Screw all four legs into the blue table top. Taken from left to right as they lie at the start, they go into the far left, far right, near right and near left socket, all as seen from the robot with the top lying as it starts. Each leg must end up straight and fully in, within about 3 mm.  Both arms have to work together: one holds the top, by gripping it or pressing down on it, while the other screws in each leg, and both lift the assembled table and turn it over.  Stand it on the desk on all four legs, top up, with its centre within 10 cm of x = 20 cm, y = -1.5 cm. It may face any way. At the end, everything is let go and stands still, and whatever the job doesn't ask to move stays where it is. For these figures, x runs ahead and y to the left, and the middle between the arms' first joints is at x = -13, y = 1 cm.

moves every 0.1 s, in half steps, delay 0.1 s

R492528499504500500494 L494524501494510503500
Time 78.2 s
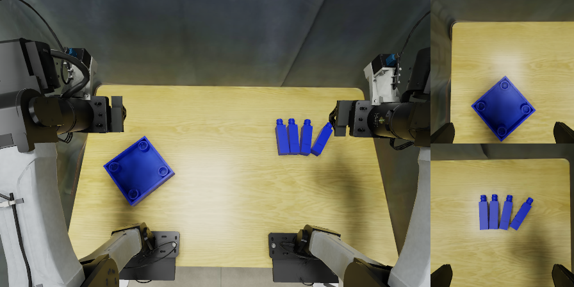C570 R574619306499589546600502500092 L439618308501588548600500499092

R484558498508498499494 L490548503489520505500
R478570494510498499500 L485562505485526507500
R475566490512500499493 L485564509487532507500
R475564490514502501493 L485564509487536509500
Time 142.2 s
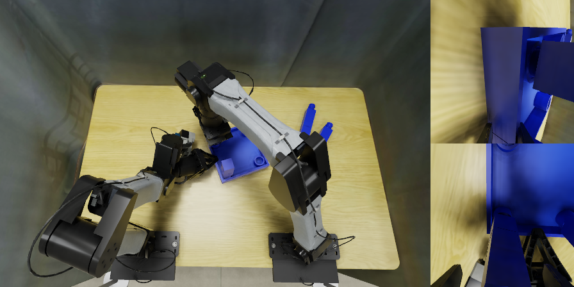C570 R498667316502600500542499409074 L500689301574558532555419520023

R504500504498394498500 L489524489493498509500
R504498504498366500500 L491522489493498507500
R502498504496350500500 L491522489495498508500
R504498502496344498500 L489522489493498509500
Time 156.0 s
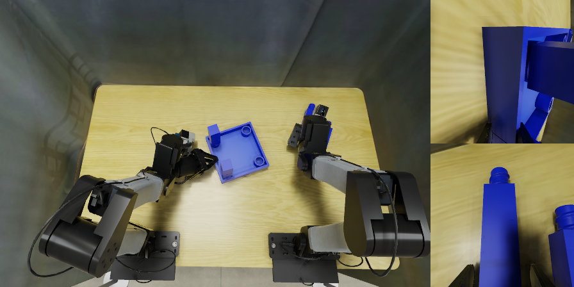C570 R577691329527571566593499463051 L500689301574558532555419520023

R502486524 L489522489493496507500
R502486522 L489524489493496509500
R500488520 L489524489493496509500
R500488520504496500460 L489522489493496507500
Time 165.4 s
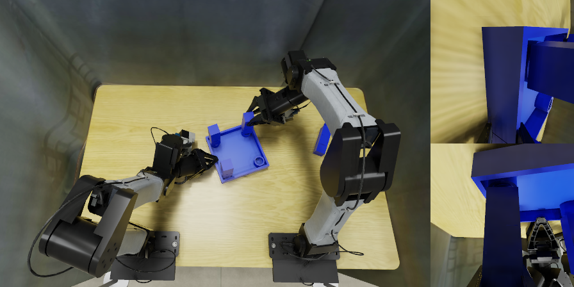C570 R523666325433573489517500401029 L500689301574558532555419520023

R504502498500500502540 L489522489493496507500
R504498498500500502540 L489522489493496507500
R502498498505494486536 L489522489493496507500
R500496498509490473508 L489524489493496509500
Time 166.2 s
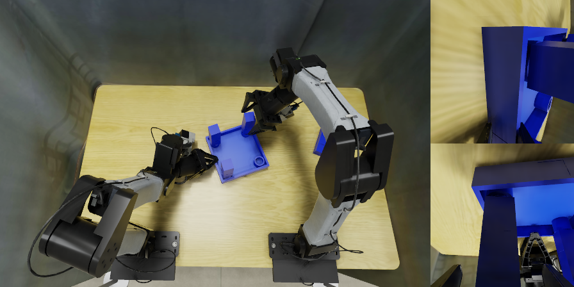C570 R523669324450586487525500403074 L500689301574558532555419520023

R511476513523488452500 L489524489493496507500
R511476513523488452500 L489524487493496509500
R513476513523488452500 L489524487493496509500
R513478513523488452500 L489524489493496509500
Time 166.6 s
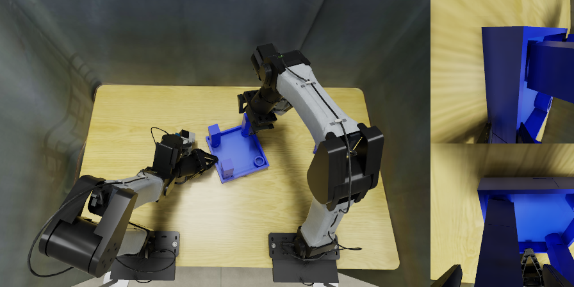C570 R523668324473596490534500406074 L500689301574558532555419520023

R513478515523488452500 L489524489493496509500
R513480515523488450500 L489522489493496507500
R513486515517494466500 L489522491493496507500
R515490515512498479500 L489522489493496507500
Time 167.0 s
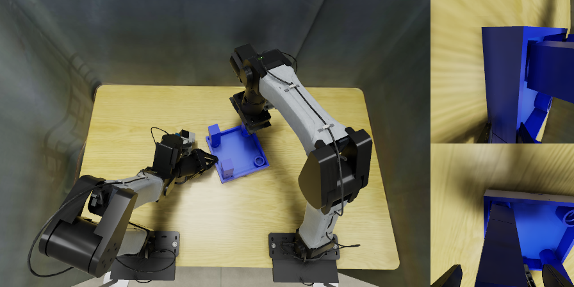C570 R523666324497600497543499410074 L500689301574558532555419520023

R513488513507502491500 L489524489493496507500
R509488513507502495500 L489524489493496509500
R505486511 L489524487491496509500
R503488510 L489524489493496509500
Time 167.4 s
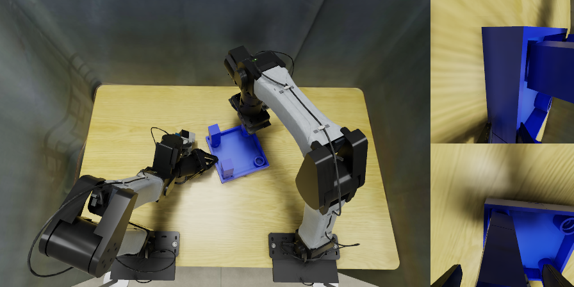C570 R524666324504600500544498410074 L500689301574558532555419520023

R501488510 L489522491493496507500
R501488510 L489522491493496507500
R501488510 L489522489493496507500
R501488510 L489522489493496507500
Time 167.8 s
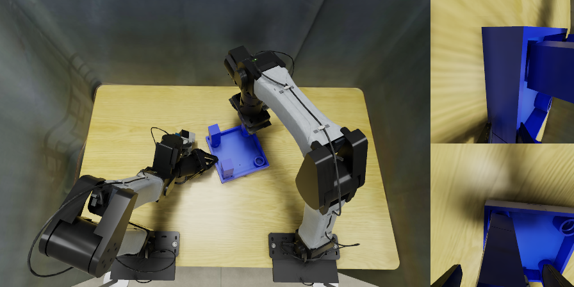C570 R524666324504600500544498410074 L500689301574558532555419520023

R499488506 L489524489493496507500
R500492504 L489524489493496509500
R500496500 L489524487493496509500
L489524489493496507500
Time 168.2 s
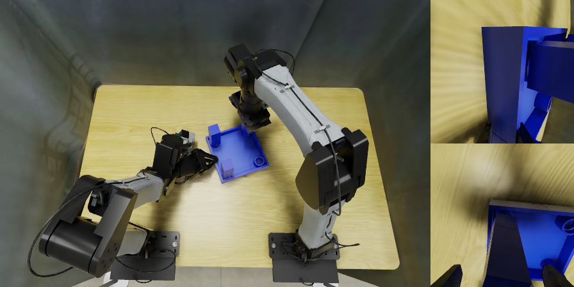C570 R524665325504600502543500410074 L500689301574558532555419520023

L489522489493496507500
L489524487493496509500
R506498501498490500500 L489524489493496509500
R510500501496478502500 L489524489493496509500
R508500503494432501500 L489524489493496507500
R508500503494394499500 L489522491493496507500
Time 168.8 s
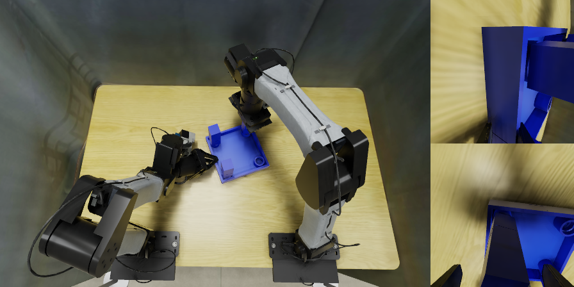C570 R525665325504600501548499413074 L500689301574558532555419520023

R502500502492364499500 L489524489493496509500
R500500500492348499500 L489524489493496509500
R500502502492340501500 L489522489493496507500
R500502502492338501500 L489522491493496507500
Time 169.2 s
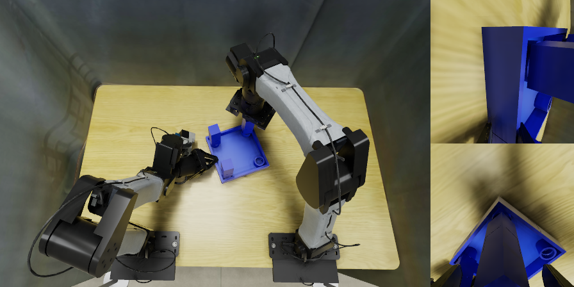C570 R525665325505600500590496456074 L500689301574558532555419520023

R500502500492336499500 L489524489493496507500
R500502500492336499500 L489524489493496507500
R502502500492334499500 L489524487493496509500
R502502498490334499500 L489524487491496509500
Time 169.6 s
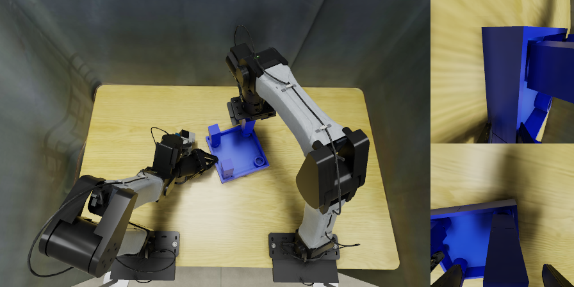C570 R525665325505600500595495532074 L500689301574558532555419520023

R502502498490334499500 L489524489493496509500
R500502500492334501500 L489522491493496507500
R500502500492334501500 L489522491493496507500
R500502498490334499500 L489522489493496507500
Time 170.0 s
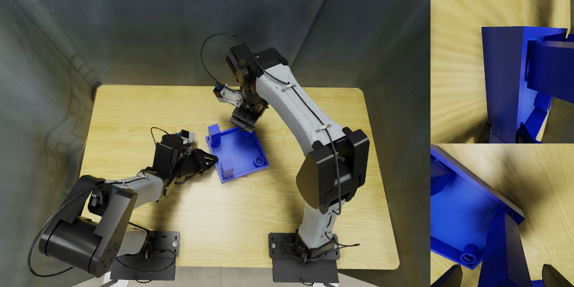C570 R525665325505600500543498590074 L500689301574558532555419520023

R500502496492380501476 L489522489493496507500
R498502498494426501476 L489524489493496507500
R498502498498462504460 L489524489493496509500
R498502500498480504460 L489524487491496509500
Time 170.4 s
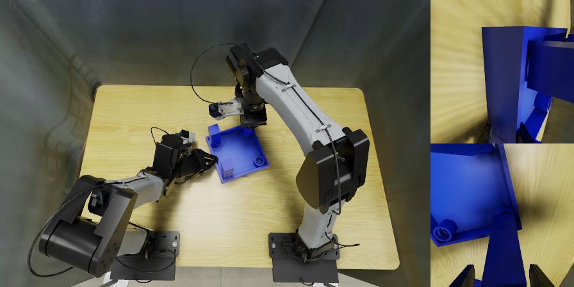C570 R525665325506600501490500599043 L500689301574558532555419520023

R498502496498488504466 L489524489493496507500
R498502496498492504472 L489522491493496507500
R498502496498494504472 L489524489493496509500
R498502496498496504472 L489524489493496509500
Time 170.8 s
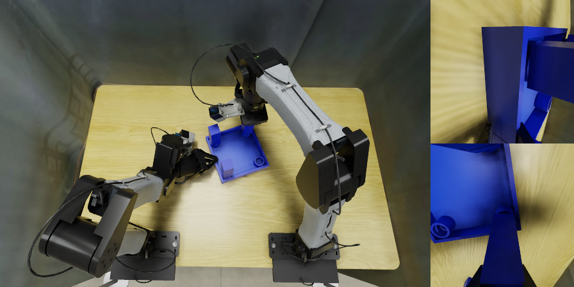C570 R525665325506600501485500599029 L500689301574558532555419520023

R498508496498496504490 L489522489493496507500
R500514496 L489522489493496507500
R500520496 L489522489493496507500
R501526494496496502490 L489524489493496507500
R501524494 L489524489493496509495
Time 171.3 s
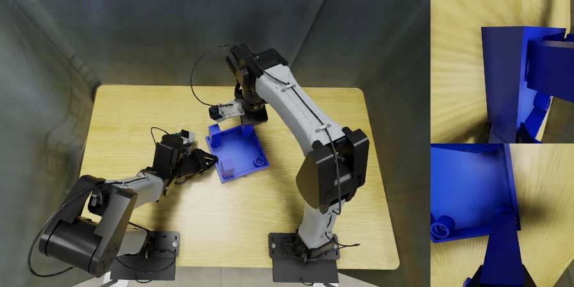C570 R525666325506600501484500599029 L500689301574558532555419520024

R501522494498540504490 L489524487491496509495
R501522492500584504490 L489524489493496509500
R501522492502622504490 L489522491493496507506
R501522494504640504490 L489522491493496507500
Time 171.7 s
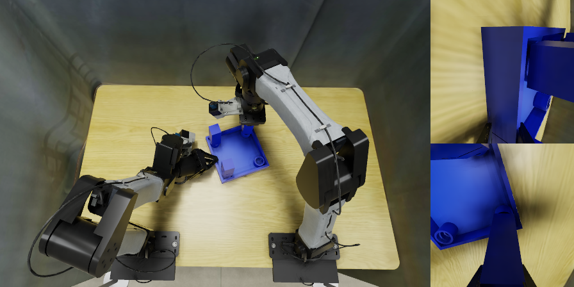C570 R525666325506600501505499600029 L500689301574558532555419520023

R501522494504650504490 L489522489493496507500
R501522494503654506490 L489522489493496507500
R500524496504630504490 L489524489493496507500
R500526496502604504490 L489524489493496509500
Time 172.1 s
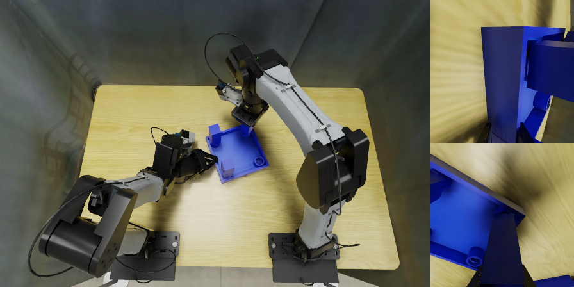C570 R525666325505600500568497573029 L500689301574558532555419520023

R502526496502590502490 L489524487491496509500
R502526498502586502490 L489524489493496509500
R502526498500586502490 L489522491493496507500
R504524498500586502490 L489522491493496507500
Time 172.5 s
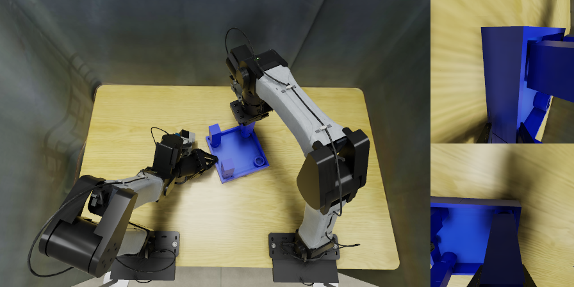C570 R525666325504600500593496536029 L500689301574558532555419520023

R504524498502586500490 L489522489493496507500
R504522498502588500490 L489522489493496507500
R504522498502606500490 L489524489493496507500
R504520498502626500490 L489524489493496509500
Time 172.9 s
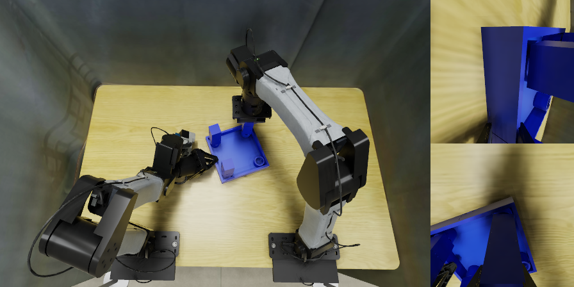C570 R524667325503600500600497494029 L500689301574558532555419520023

R506520499504642500490 L489524487491496509500
R506520499504652500490 L489524489493496509500
R506520497502656500490 L489522491493496507500
R508522497502658500490 L489522489493496507500
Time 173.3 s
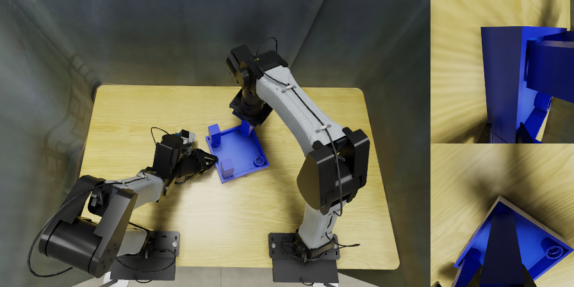C570 R524666325502600501576499435029 L500689301574558532555419520023

R508522497500618498490 L489522489493496507500
R507522495498576498490 L489524489493496507500
R507522495498542498490 L489524489493496507500
R507522495498526498490 L489526487491496509500
